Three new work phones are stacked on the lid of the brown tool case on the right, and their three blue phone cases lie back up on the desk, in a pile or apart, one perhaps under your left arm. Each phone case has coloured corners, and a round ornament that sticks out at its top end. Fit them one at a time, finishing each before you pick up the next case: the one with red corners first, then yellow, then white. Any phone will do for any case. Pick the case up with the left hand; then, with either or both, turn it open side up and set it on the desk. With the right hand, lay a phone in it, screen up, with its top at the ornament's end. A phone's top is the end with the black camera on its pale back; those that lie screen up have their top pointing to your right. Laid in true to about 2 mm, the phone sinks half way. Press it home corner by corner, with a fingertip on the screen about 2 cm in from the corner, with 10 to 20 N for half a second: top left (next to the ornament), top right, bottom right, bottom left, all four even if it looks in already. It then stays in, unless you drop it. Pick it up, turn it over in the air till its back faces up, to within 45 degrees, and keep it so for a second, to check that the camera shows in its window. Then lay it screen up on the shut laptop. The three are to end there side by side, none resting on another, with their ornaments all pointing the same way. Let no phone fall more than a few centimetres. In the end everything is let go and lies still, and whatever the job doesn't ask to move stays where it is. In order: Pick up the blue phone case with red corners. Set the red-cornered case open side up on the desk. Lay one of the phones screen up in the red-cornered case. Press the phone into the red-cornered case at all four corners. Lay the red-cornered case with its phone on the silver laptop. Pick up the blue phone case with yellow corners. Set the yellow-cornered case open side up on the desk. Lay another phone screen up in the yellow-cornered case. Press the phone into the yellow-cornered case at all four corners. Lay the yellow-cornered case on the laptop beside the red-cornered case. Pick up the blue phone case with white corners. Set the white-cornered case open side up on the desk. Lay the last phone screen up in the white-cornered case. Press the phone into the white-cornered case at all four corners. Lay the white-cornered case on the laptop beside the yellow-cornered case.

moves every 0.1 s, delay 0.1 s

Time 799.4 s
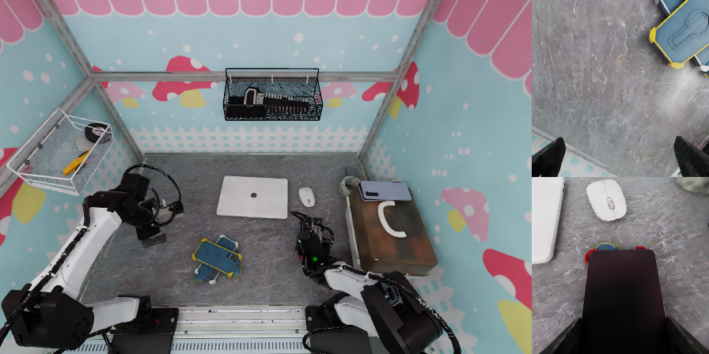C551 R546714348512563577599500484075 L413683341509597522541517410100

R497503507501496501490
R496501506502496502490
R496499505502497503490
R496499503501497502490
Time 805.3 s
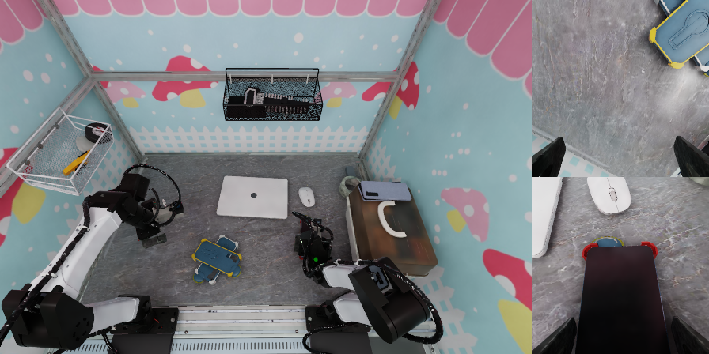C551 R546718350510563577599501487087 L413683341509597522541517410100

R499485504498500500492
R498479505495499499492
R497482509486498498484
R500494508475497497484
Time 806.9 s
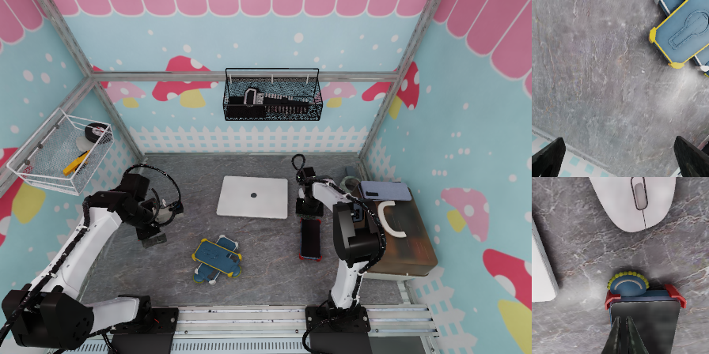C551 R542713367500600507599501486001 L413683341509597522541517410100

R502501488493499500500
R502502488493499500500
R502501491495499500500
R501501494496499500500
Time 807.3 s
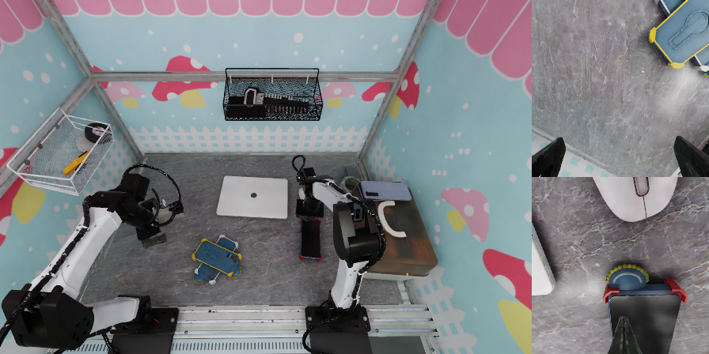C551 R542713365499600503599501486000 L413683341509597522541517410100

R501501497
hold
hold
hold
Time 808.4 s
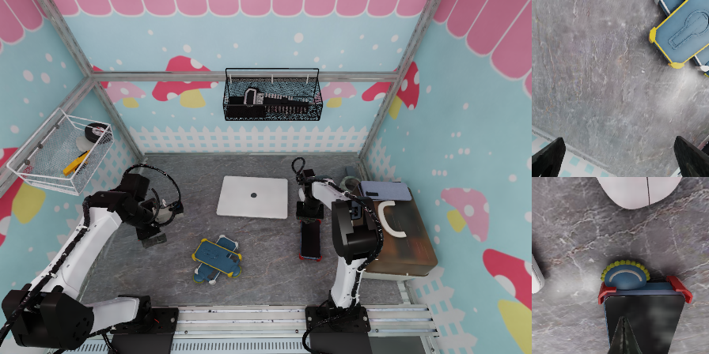C551 R542716365499600499599501488000 L413683341509597522541517410100

R502514497
R502516496
R502514496
R502513496
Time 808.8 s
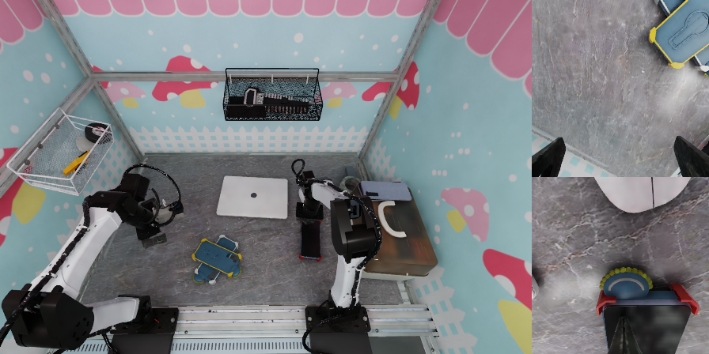C551 R542718365499600500599501488000 L413683341509597522541517410100

R502516496
R502519496
R502519496
R502518496
R502518496
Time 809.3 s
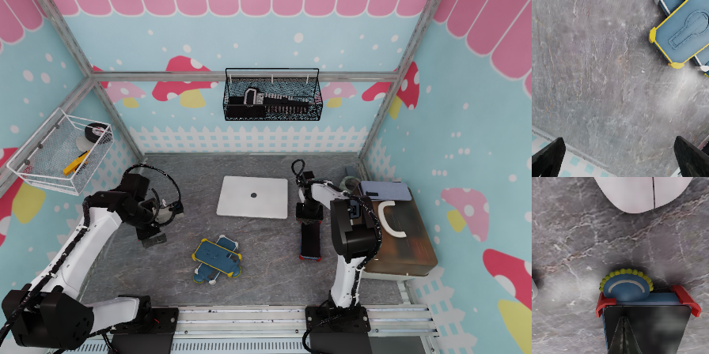C551 R542718365499600500599501488000 L413683341509597522541517410100

R502517496
R502517495
R502517496
R502517495
R502517496
R502517495
R502517496
R502517496
R502517495
R502517495
R502520496
R502522496
R502523495
R502524495
R502524495
R502524495
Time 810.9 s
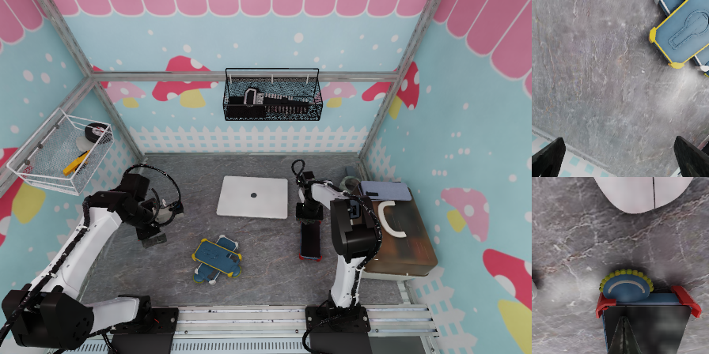C551 R542718365499600501599501488000 L413683341509597522541517410100

R502524495
R502524495
R502524495
R502524495
R502524495
R502524495
R502524496
R502524495
R502524495
R502524495
R502515495
R502506495
R510495495
R518485494
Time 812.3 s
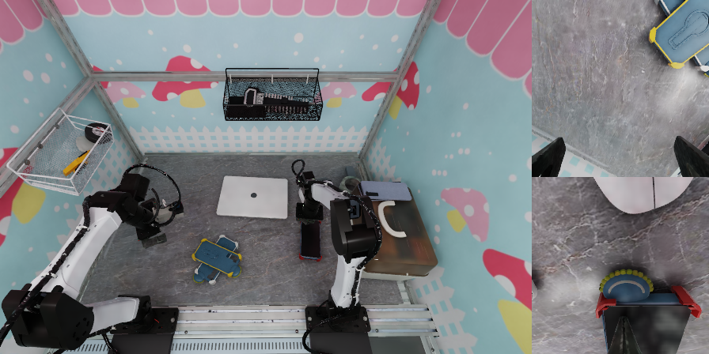C551 R542718365498600500599502488000 L413683341509597522541517410100

R527487494
R530490494
R521491497
R510498497502497499500
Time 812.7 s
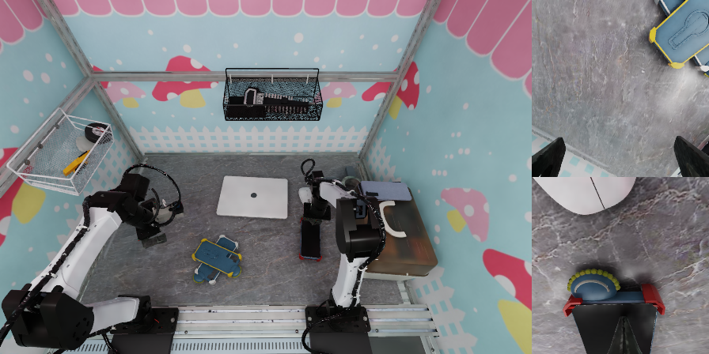C551 R551717364498600498599501485000 L413683341509597522541517410100

R502506495501497499500
R500506495
R500509496
R499510497
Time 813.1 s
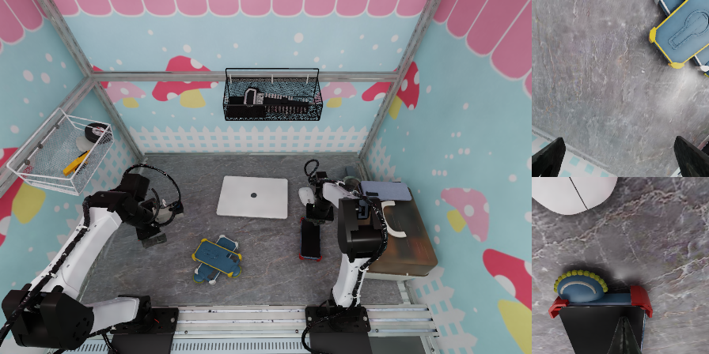C551 R552718364498600498599501487000 L413683341509597522541517410100

R499513496
R499512496
R500515496
R500518496
R500521496
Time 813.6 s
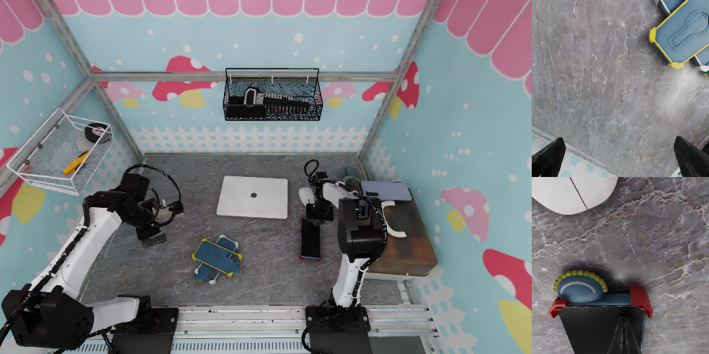C551 R552718364498600499599501487000 L413683341509597522541517410100

R499522496
R499523496
R499524496
R500524496
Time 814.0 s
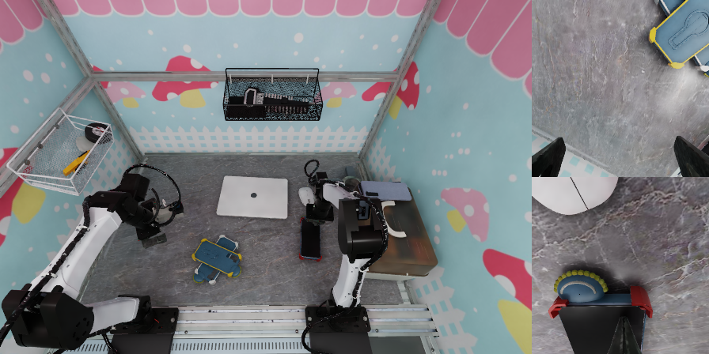C551 R552718364498600499599502487000 L413683341509597522541517410100

R500524496
R500524496
R499524496
R499524496
R499524496
R500524496
R500524496
R500524496
R499524496
R499515496
R499507496
R499496490
R498486484
R497486469
R496486457
R495489453
R494493454
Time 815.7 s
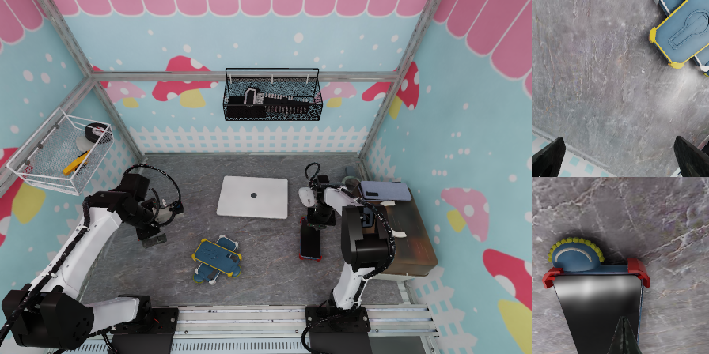C551 R551715354498600498599501489000 L413683341509597522541517410100

R494496455
R495498456
R495500460
R496502466
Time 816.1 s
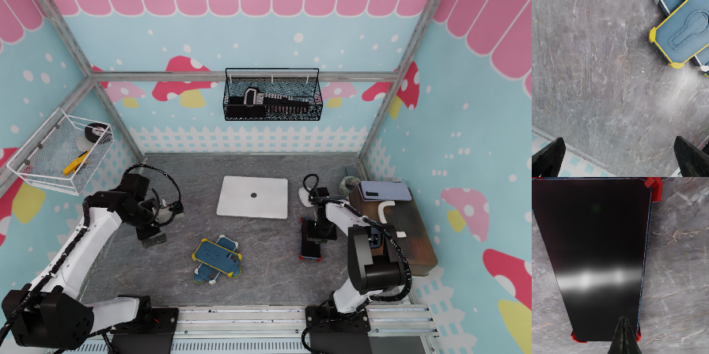C551 R549714340499600498599501489000 L413683341509597522541517410100

R497503475
R498507486
R499512494
R499511497
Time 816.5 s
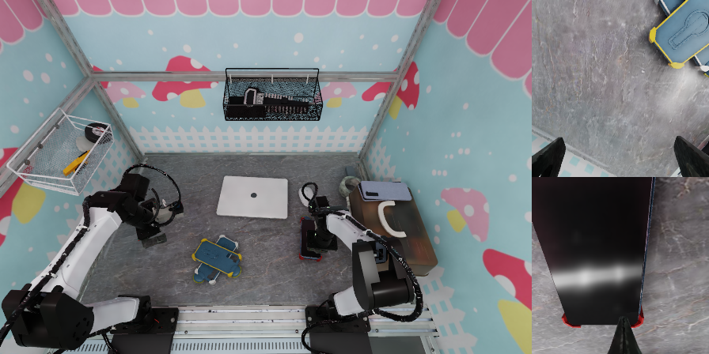C551 R549716334499600497599501489000 L413683341509597522541517410100

R499512498
R499512499
R500515497
R500512496
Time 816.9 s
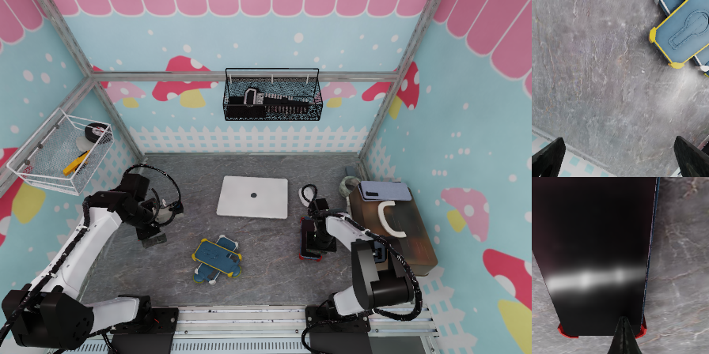C551 R549718334498600499599501488000 L413683341509597522541517410100

R500514496
R500517496
R500519496
R500518496
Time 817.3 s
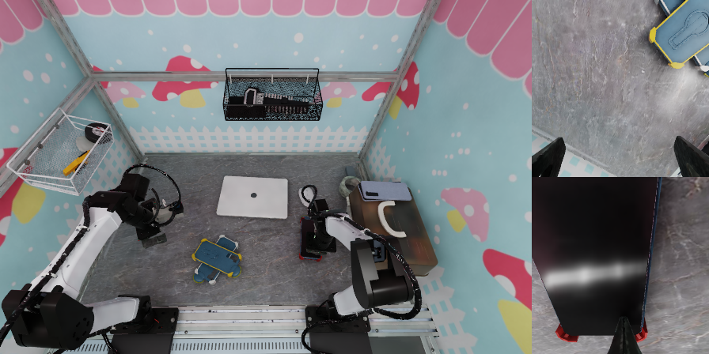C551 R549719334498600499599501488000 L413683341509597522541517410100

R500518496
R500519496
R500519496
R500519496
R500519496
R500519496
R500519496
R500519496
R500519496
R500519496
R500519496
R500519496
R500511496
R500503496
R492492497
R484482498
R475485500
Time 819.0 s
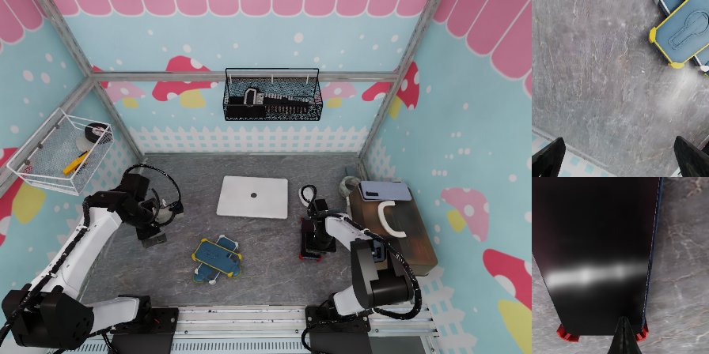C551 R547717334499600498599501489000 L413683341509597522541517410100

R473491502
R481498498500503499500
R491507497499504499500
R498511498500504499500
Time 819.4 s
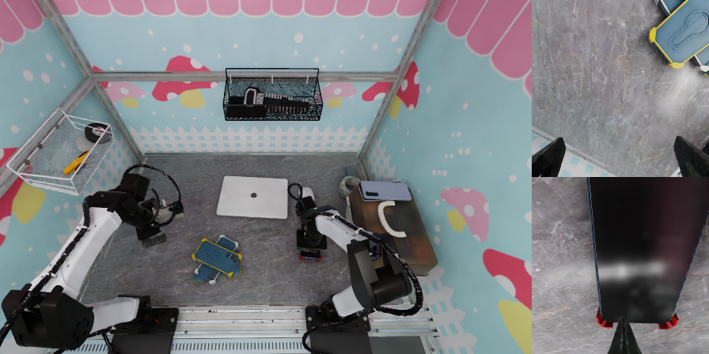C551 R539715335499600499600501491000 L413683341509597522541517410100

R499510499
R500512498
R501513497
R501515496
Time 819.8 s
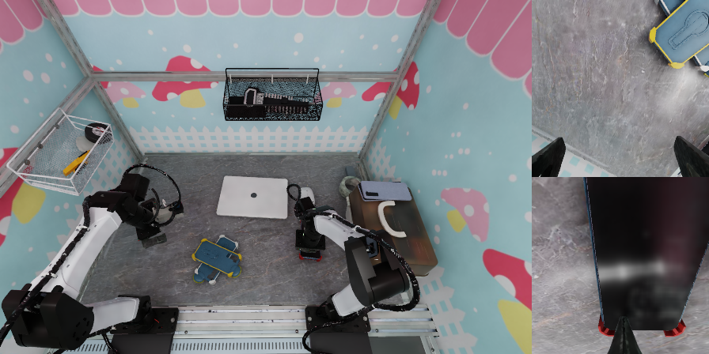C551 R539718335499600499599501489000 L413683341509597522541517410100

R501512496
R501512496
R501515496
R501518496
R501518496
R501518496
R501519496
R501519496
R501519496
R501519496
R501519496
R501519496
R501519496
R501519496
R501519496
R501519496
R501519496
R501513496
R501507496
R502494496503501499540
R502483496506501499540
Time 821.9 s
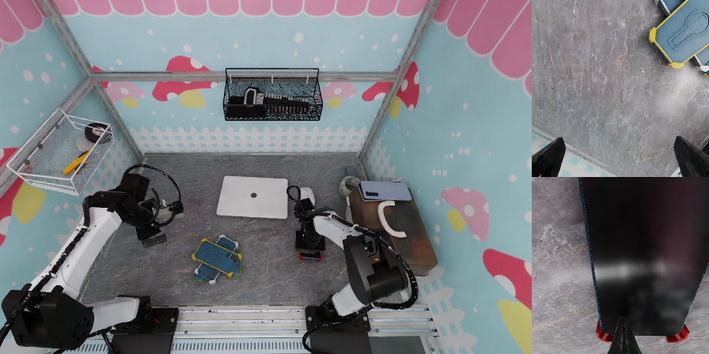C551 R539718335498600499599502489015 L413683341509597522541517410100

R505479497518501497540
R508479498530501495540
R511486499539501493540
R513490505545503493533
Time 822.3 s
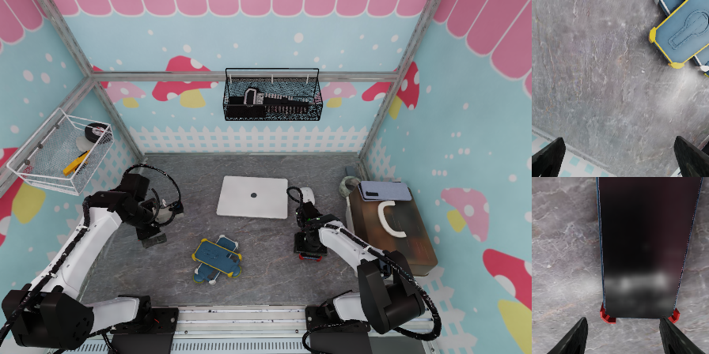C551 R540713332500598521600502492082 L413683341509597522541517410100

R513490514549505493517
R513486520552506495507
R511484522545507496500
R509482521538507498500
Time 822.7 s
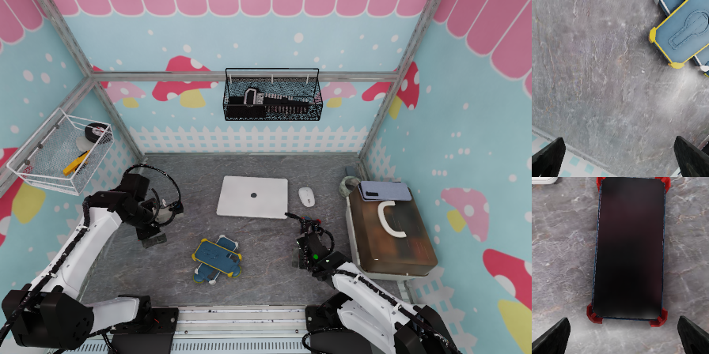C551 R543713331504581559600498495099 L413683341509597522541517410100

R506482520526508500500
R505485515518507501500
R504488511512506501500
R503492508509505502500
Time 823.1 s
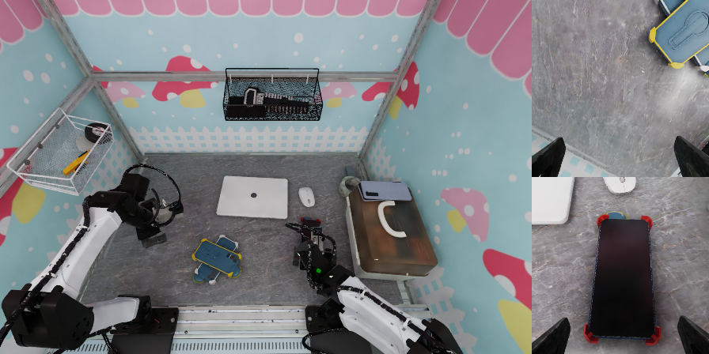C551 R544710335507570572600498492099 L413683341509597522541517410100

R503495505507504501500
R503496505506503502500
R502497503505502501500
R501497503504502501500
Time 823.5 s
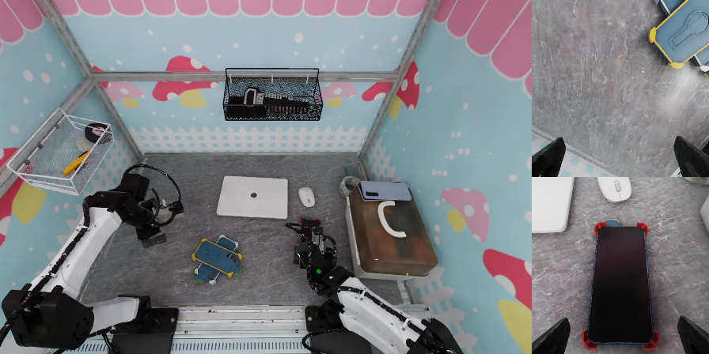C551 R544710335508567574599499490099 L413683341509597522541517410100

R500497502
hold
hold
hold
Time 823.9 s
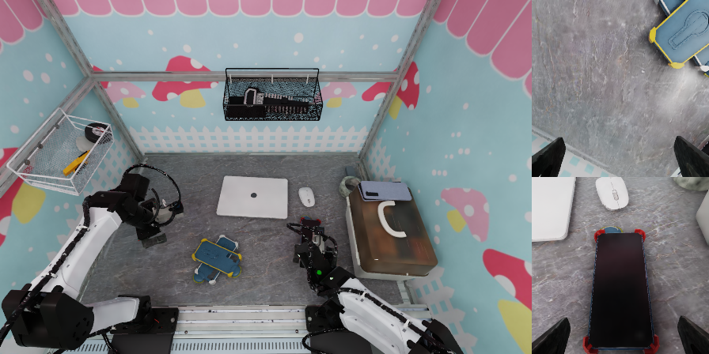C551 R545709336509565576599500488099 L413683341509597522541517410100

R500502499
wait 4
R500502504
R500504509
R500507520
R500511529501499501500
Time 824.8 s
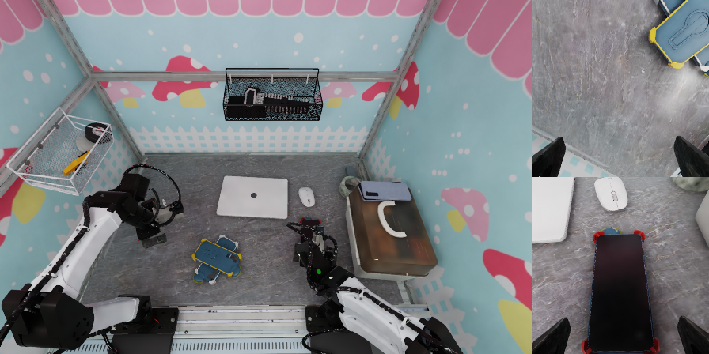C551 R546710338511565575599499486099 L413683341509597522541517410100

R496507525502497502500
R492502526505495503500
R490498527507495504500
R493500527505496504500
